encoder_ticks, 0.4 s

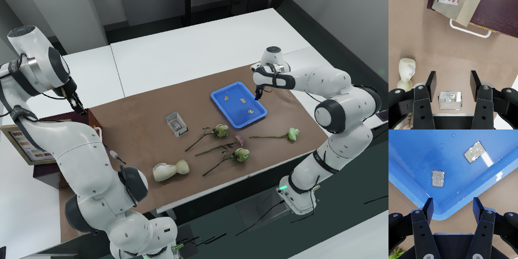R joints 5 3 -7 -122 0 124 -59, 546 -422 129, -2 0 -100, 84 -54 -1, 58. L joints -9 1 15 -72 0 73 -93, 514 501 465, -1 0 -100, 98 21 -1, 49. Camera -121 250 1150, 48 -18 -86, -35 -94 0
2108,2081,1964,662,2052,3464,1379,58,1942,2057,2216,1228,2045,2881,993,49

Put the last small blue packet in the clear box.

2132,2081,1973,561,2051,3568,1416,58,1942,2057,2216,1228,2045,2881,993,49
